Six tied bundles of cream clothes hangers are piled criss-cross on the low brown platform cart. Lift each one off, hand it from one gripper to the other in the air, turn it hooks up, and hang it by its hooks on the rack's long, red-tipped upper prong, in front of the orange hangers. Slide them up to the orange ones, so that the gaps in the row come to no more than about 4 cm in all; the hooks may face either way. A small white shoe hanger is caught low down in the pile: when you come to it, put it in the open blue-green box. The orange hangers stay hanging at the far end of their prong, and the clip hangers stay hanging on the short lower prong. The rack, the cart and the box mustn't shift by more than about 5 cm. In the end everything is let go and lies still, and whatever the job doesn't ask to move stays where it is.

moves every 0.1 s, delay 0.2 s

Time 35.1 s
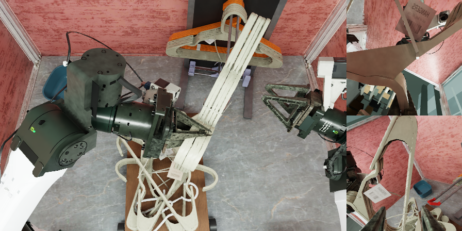C564 R545615320413496549540551576051 L514603292597522489525411538007

hold
L501502501
L501502501
hold
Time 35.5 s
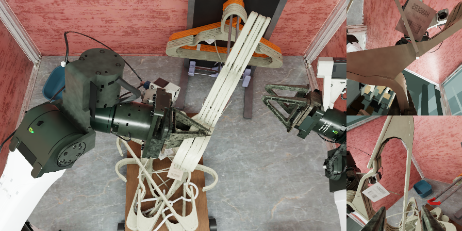C564 R545615320413496549540551576051 L514603292597522489525410537007

R495503503499499501500
R490505505
R481510509498499504500
R476513515497500506500
R476513519496501507500
R480509521497503506500
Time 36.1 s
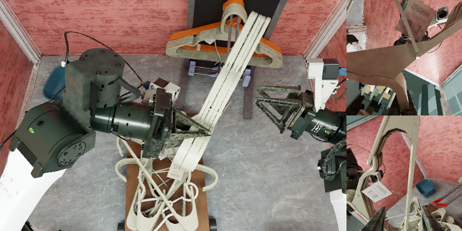C564 R539618320411494544535553577051 L514603292597522489525410537007

R484502519499504505500
R486498517501504503500
R487496516501504502500
R487496516501504501500
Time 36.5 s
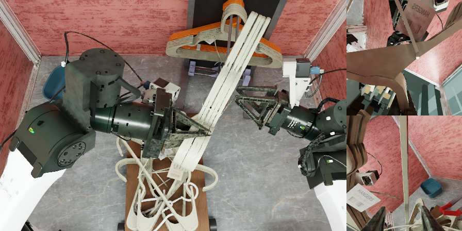C564 R531621324410492543531558575051 L514603292597522489525410537007

R489493515502504501500
R490490513503504501500
R495488510504504500460
R499488507505504500460
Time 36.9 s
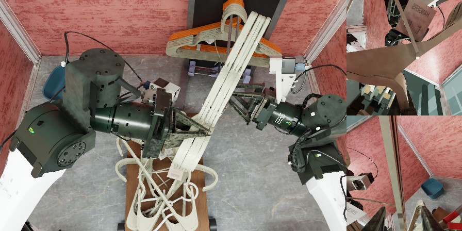C564 R526623327411493544531561573051 L514603292597522489525410537007

R501488505505503500468
R502490505504503500488
R502492505503503500495
R502492505501503501500
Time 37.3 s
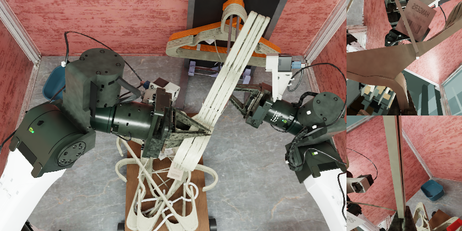C564 R525622327411492544532558575004 L514603292597522489525410537007

R502492505
R503492505500503501500
R503492505500503501497
R503491505500503501497
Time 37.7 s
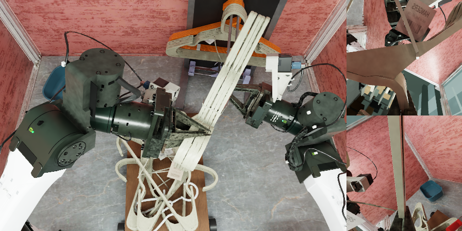C564 R525622327411492544532557575003 L514603292597522489525410537007

R503492505500503502498 L500501499499501500534
R503491505500503502498 L500501500499501500534
R503491505500503502498 L500502500498500501524
R502490504 L499506500497499503500
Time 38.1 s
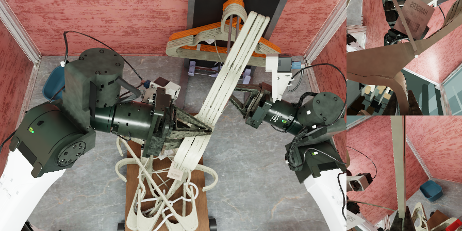C564 R525623327411492545533558575004 L514601292597520488523409534039

R502489504501502501497 L499508501496498504500
R503489504502502501497 L499508501495498504500
R503489504502502502497 L496508501495498504500
R502488503502502502497 L493507502495498504500
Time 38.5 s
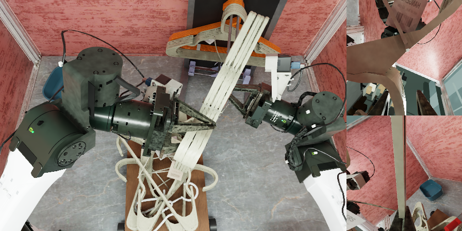C564 R525623328411493545533559574004 L514601292597519488522408533039

R502487503503502502497 L485506502495498504500
R502487503503502502497 L477504503495498504500
R511489501501505504497 L468502502494498505500
R518491500500507505497 L461500499494499505500
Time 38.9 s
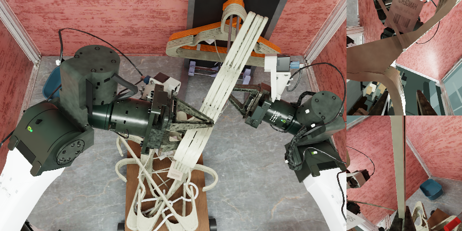C564 R525624328411493545532559574004 L512600294598519489522408532039

R530495498498512509497 L462507495493499507500
R538493497497515511497 L467519494491498509500
R543492497498517514497 L474532494489497513500
R545491499498518515497 L477538494490496515500
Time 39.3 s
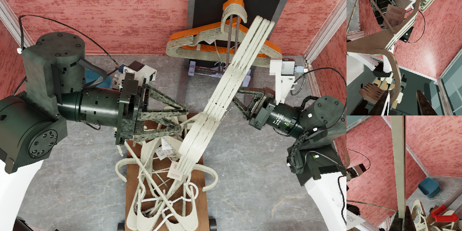C564 R532629328415494552536566566004 L501597296598519492520407530039

R535489500500515513497 L483536495490496514500
R535491502500514512497 L485541496490494515500
R536493504500515512497 L485545498490492517500
R536495503500514511497 L485544500491491517500
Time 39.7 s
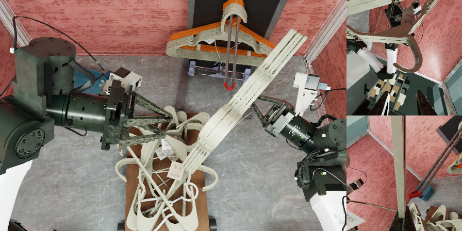C564 R543632328425490566537575554004 L497603295596526493527409531039

R537497504500515512497 L485545501492491518500
R537498505501515512497 L485549502492490520500
R536497504502514511497 L485549501491490520500
R537498506502515511497 L485552500492490521500
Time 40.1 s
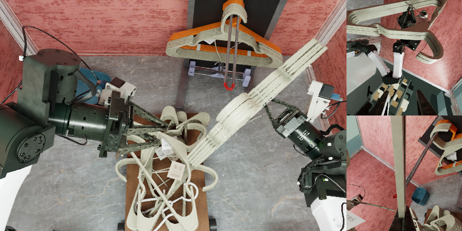C564 R554639331437489577536583542004 L494612295593536499535412533039

R537498506502516511497 L485555500492489522500
R534498506503515510497 L485552498492490522500
R535501507502516510497 L485554498492490523500
R536504508502517510497 L483557498493490525500
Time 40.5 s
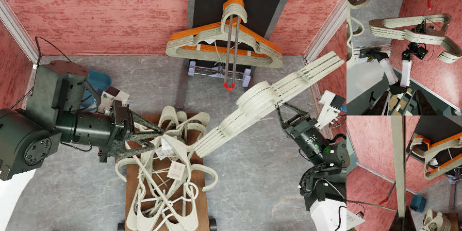C564 R565646333450489586532590530004 L492623297587549505544419537039

R533501508502515509497 L483554497492491523500
R532503509502516510497 L481554497493490524500
R532503510502518510497 L480556497493490526500
R527499508503516508497 L481550496494491524500
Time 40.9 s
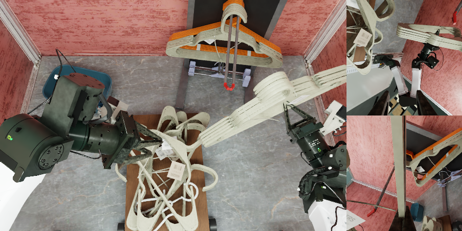C564 R574654335463492593526595519004 L490635298577563509554427541039

R525500508502517509497 L479552497494490525500
R523500509502519510497 L477555497493489526500
R520496507504516508497 L478548496493490523500
R515498509502518509497 L477548496494490524500
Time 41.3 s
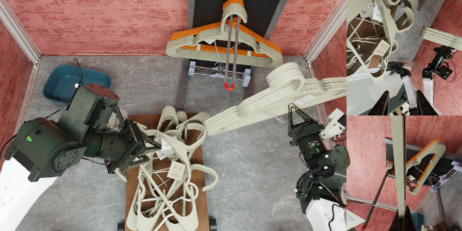C564 R580662338479496598519598508004 L488648298564576512565438544039

R511497509502520510497 L476550498494489526500
R508490507504516507497 L479544496494490522500
R505496505502517508497 L478544496494490523500
R504500504500518508497 L478544497494490523500
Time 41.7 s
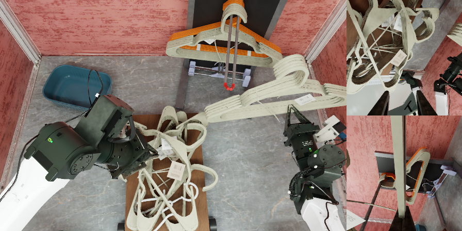C564 R580667340491501600511599500004 L486658298552585513572449547039

R503498503501517507497 L479541496494491522500
R500497500501515506497 L478539496493491521500
R502495499502514505497 L478535496494491520500
R501493498502513504497 L479533495494492519500
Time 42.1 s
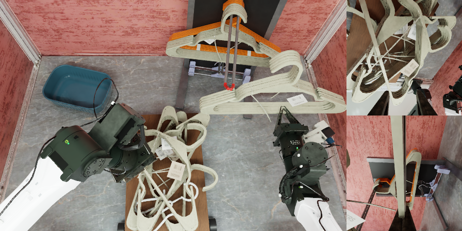C564 R577672341502507600505600493004 L485666299541590515575457550039

R499490498503511504497 L480531494494493518500
R500487498504509503497 L480528493494493517500
R501483498505508503497 L479526493494493516500
R500480498506507503497 L479524492494494515500
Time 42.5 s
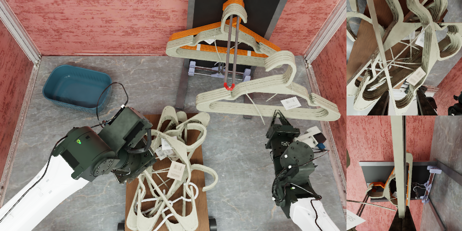C564 R575676340510514599502599486004 L484671300534593517577463552039

R498478499507506503497 L479524492493494515500
R497476499508506503497 L480524491493494515500
R499474500509505503497 L481523491493494515500
R502472501509505503497 L481521490493495514500
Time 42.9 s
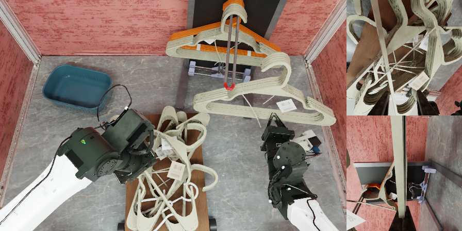C564 R573678339513517598501599483004 L483672300531593517577465553039

R505472502510504503497 L480519490494495513500
R504471502510503503497 L480517490494495513500
R503470503510503502497 L480517490494495512500
R503470503510502502497 L481516490494495512500
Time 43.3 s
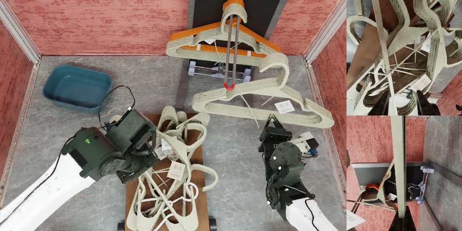C564 R572679338515518597500598482004 L483674300529594517577466554039

R503470503511502502497 L481516489494495512500
R502469503511502502497 L480516489493496512500
R502469503511502502497 L480516489493496512500
R502469503511502502497 L480516489493496512500
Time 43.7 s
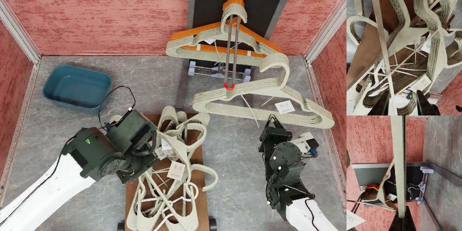C564 R573679338515518597500598482004 L483674300529594517577466554039

R502469503511502502497 L480516489493495512500
R502469503511502502497 L480516489493495512500
R502470503511502502497 L480516489493495512500
R501473503510501502497 L480516489493496512500
R500478503507500502497 L480516489493496512500
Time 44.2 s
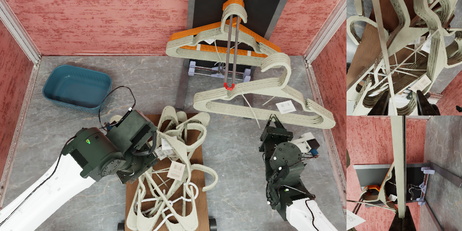C564 R573677338517515597500599485004 L483674300529594517577466554039

R499485502505500501497 L481515489494496512500
R499488502504500501497 L482514489494497511500
R499490502503500501497 L482514489494497511500
R499490502503500501497 L482514489493497510500
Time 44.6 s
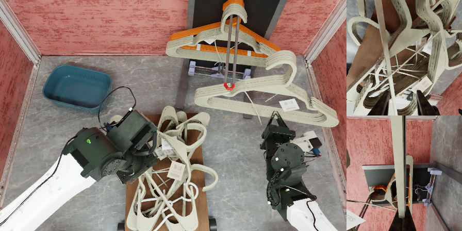C564 R573674339517511598499599489004 L483674301528594518577467555039

R499490502503500501497 L483513489493497510500
R499490502503500501497 L483513489493497510500
R499490502503499501497 L483513489493497510500
R499490502503499501497 L483513489493497510500
R499491502503499501497 L483513489494497510500
R499492502 L484511489494498509500
R499493502 L486508491495498508500
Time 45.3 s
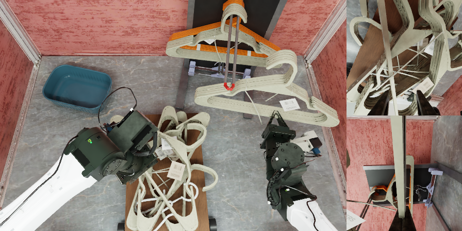C564 R573673339517511598499599489004 L482675300525595516577470556039

R499493502 L489506492496499506500
R499493502 L490505493497499505500
R499493502 L491504493497499505500
R499493502 L491504493497499505500
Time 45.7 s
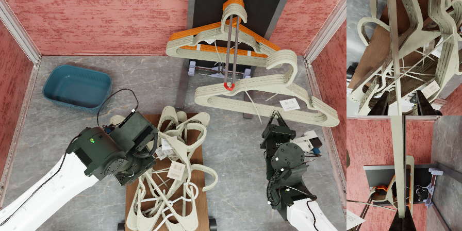C564 R573673339517511598499599489004 L480676299523596515577473557039

R499494502 L491504493497499505500
R498495502 L491504493497500505500
R498496502 L492504493497500505500
R498496501 L493503494498500504500
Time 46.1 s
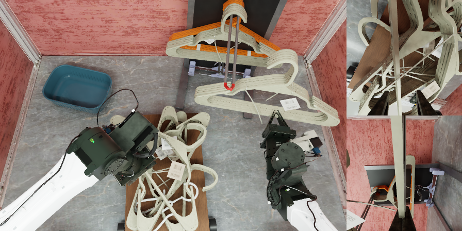C564 R573672339517510598499600490004 L480677299522596515577473558039

R499496501 L494503495498500503500
R499496502 L495502496498500503500
R499496502 L495502496498500503500
R494497507 L495506496497500504500
R489498512 L495509496496500506500
R481501523501498501497 L495515496495500507500
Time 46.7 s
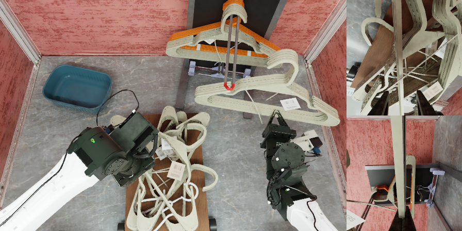C564 R573672339517510598498600491004 L480677299521597514577475558039

R475505531 L496518496494500508500
R481504525 L496514496495500506500
R482502525503499501497 L496514496496500505500
R482500527504500501497 L495514496497500504500
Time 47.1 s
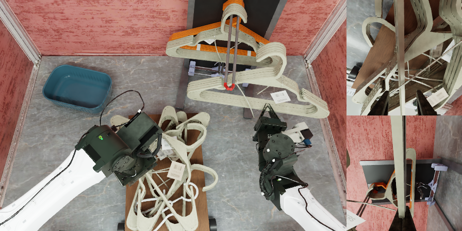C564 R566675347514511598499599489004 L480681299516598510579481559039

R484498525504500501497 L496512497498500503500
R482501524503499501497 L498513498
R483502523 L500515500
R482506526 L500516500
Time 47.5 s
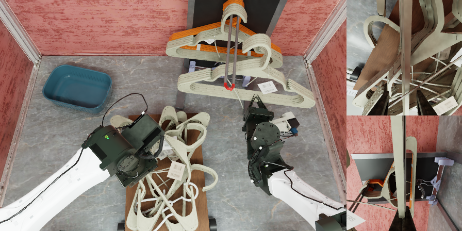C564 R560675355513509599499600491004 L479685299514599508579483559039

R480510526 L500514500
R482512525502501500497 L500509500500500501461
R484512526 L500505500500500501461
R490512530 L499503499499500501483
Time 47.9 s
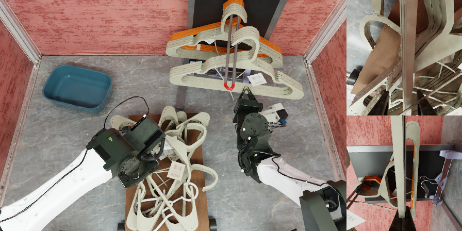C564 R554677363512508599498600492004 L480689299514599508579484559017

R496512534 L499503498
R502512537502501500497 L499502498
R505513538 L499502498
R506514534 L499498498
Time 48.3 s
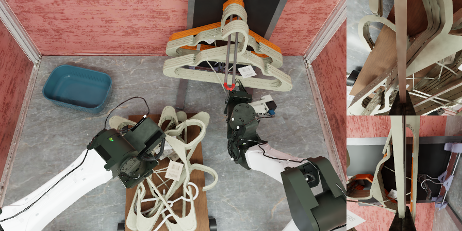C564 R550680373513505599498600495004 L480689299514599508579484559004

R504514529 L499495499
R500512525 L500486499500500500496
R498512523499497500497 L500478499
R499515521498497500497 L501466500502500499496
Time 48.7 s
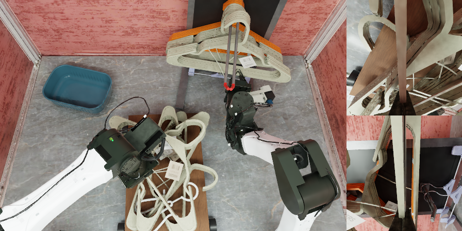C564 R552682383515504599497600497004 L480689299513599508579485559004

R499518520497497500497 L502458501503500498496
R499523514497498500497 L503460501504502496496
R497527509497498500497 L502465501505504494496
R497528504497498500497 L503471500505506492496
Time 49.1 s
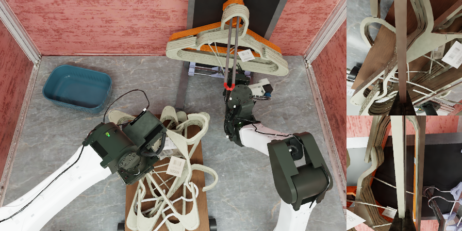C564 R552682389514502599496600498004 L481678300517598511579480559004

R497525503 L505470501507509490496
R497518502499498501540 L509466503509512486496
R497515501499498500540 L512462504512514482496
R498515501498498500539 L514460507513515479496
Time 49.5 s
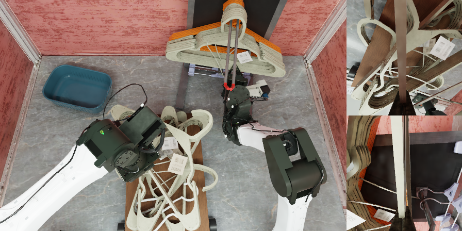C564 R552686390514503599495600498016 L483675300521597512581476553004

R498520501495498498513 L517461508515516478496
R498523497494498498507 L518465508515518478496
R497526493493498497500 L520469507515519478496
R497526485493498497500 L521470507515520478496
